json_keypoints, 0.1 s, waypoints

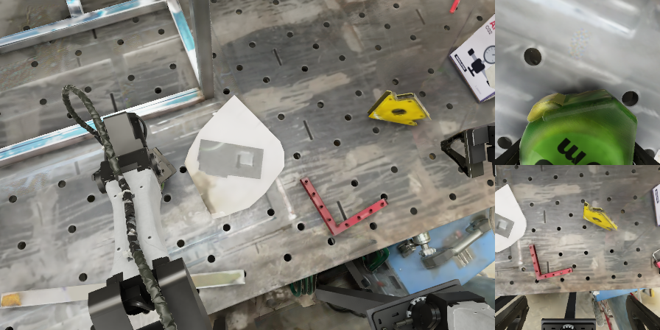R 270 -251 267, 43 1 -90, -1 -100 -2, 93. L 419 261 -14, 22 12 -97, 45 -89 -1, 78. Camera 197 147 743, 25 -13 -96, -28 -96 6
{"right": {"points": [218.2, -252.6, 375.9, 269.9, -194.4, 268.5, 269.3, -307.5, 266.4]}, "left": {"points": [392.3, 247.0, 102.5, 440.4, 217.3, -14.0, 396.6, 304.5, -13.5]}}

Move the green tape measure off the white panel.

{"right": {"points": [218.2, -252.6, 375.9, 270.0, -194.4, 268.6, 269.4, -307.5, 266.6]}, "left": {"points": [392.7, 246.9, 102.4, 444.1, 210.0, -14.2, 393.4, 311.2, -13.7]}}
